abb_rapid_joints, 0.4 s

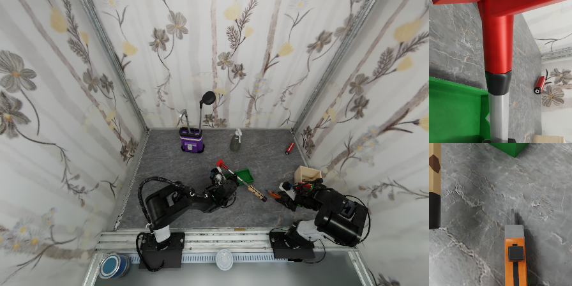R joints -37 81 27 -40 -50 -94, 202 -296 41, 42 64 -64, 82 -57 -3, 43. L joints -61 102 42 37 -30 -82, 290 -49 113, 82 -46 -35, 10 -48 87, 10. Camera -112 73 897, 63 -2 -78, -1 -100 1
T_ROB_R: MoveAbsJ [-37.4,80.5,27.0,-40.0,-50.0,-93.5], vmax, fine, tool0;
T_ROB_R: g_MoveTo 43.4;
T_ROB_L: MoveAbsJ [-61.5,102.2,41.7,37.3,-29.9,-82.2], vmax, fine, tool0;
T_ROB_L: g_MoveTo 10.3;

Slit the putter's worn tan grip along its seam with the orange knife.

T_ROB_R: MoveAbsJ [-30.8,81.2,22.4,-22.2,-49.8,-80.1], vmax, fine, tool0;
T_ROB_R: g_MoveTo 44.0;
T_ROB_L: g_MoveTo 0.0;
